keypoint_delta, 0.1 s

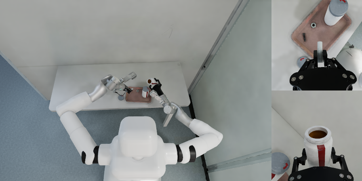R 159 1072 716, -43 -4 90, 67 -69 28, 52. L -25 1096 660, 41 84 35, 65 -1 -76, 11. Camera 1257, 2 86 51, 100 -2 0

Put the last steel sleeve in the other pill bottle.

R500500500527473511473528488 L518437506477511497492510480
